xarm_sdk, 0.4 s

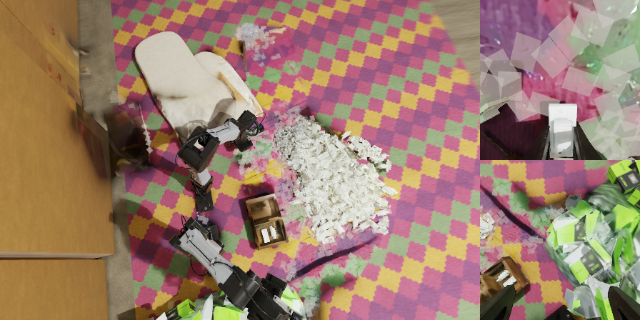R 184 -335 313, 38 -29 -88, -62 -78 -1, 92. L 228 309 16, 19 6 -98, 33 -94 1, 22. Camera 107 -188 1292, 6 32 -95, 98 -20 0
right.set_servo_cartesian([184.4, -335.3, 313.5, -179.5, -28.5, -38.7])
right.set_gripper_position(850)
left.set_servo_cartesian([227.7, 309.2, 15.9, 179.6, -11.4, 19.2])
left.set_gripper_position(204)

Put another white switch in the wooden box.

right.set_servo_cartesian([184.3, -335.1, 313.3, -179.5, -28.4, -38.7])
left.set_servo_cartesian([229.8, 309.5, 36.1, 179.5, -12.0, 19.0])
left.set_gripper_position(0)
